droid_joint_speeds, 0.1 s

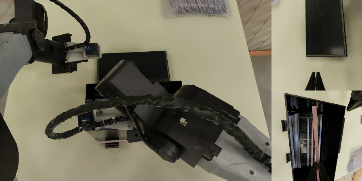R joints 49 88 78 -56 10 -48, 258 24 195, 40 19 -90, 91 4 42, 6. L joints 2 117 86 -42 33 93, 449 156 85, 27 -53 -80, -94 1 -33, 4. Camera 109 35 670, 37 -4 -93, -5 -100 2

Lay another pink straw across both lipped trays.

[0.02, 0.01, 0.01, 0.00, -0.01, -0.01, 0.95, 0.00, 0.00, 0.00, 0.00, 0.00, 0.00, 0.96]
